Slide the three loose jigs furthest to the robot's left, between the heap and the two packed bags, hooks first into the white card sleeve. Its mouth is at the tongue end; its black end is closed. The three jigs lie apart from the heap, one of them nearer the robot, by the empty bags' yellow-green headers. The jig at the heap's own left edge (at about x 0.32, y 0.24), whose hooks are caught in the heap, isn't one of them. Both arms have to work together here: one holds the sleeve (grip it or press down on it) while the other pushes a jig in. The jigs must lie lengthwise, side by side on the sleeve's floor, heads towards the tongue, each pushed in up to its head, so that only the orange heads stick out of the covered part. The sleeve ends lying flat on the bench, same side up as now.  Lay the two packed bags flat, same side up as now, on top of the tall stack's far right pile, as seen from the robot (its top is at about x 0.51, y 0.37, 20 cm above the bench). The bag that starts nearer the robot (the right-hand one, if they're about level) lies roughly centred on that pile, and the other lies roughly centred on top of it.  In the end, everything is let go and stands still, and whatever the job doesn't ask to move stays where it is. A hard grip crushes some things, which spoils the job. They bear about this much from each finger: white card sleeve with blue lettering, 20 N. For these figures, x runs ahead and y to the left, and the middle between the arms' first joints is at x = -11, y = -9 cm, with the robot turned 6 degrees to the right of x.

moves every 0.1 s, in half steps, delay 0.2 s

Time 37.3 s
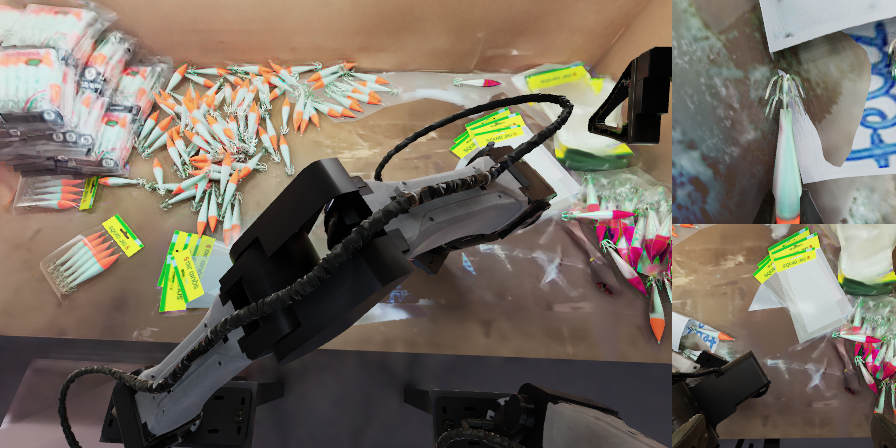C566 R569563301503589545600499496093 L526637300468593518558504582014

L501494516503500494500
L499494514503500494500
L501494510
L503494506
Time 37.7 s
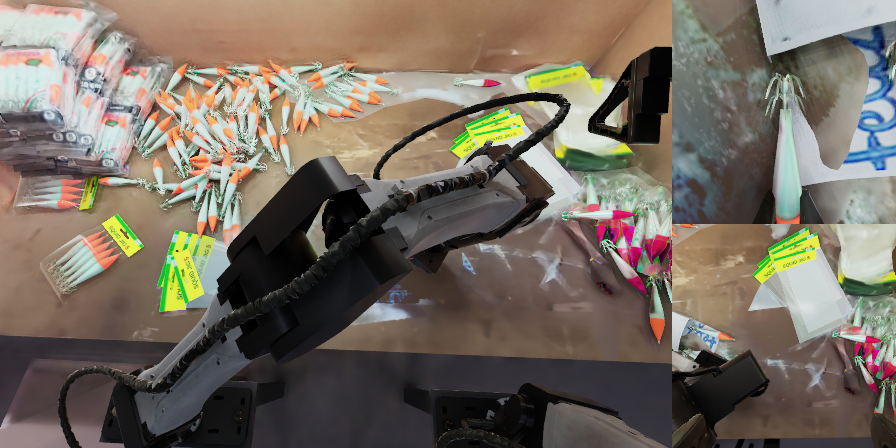C566 R569563301503589545600499496093 L525637301469593518557503582014

L504494502
L504494499
L504494499
L503494497
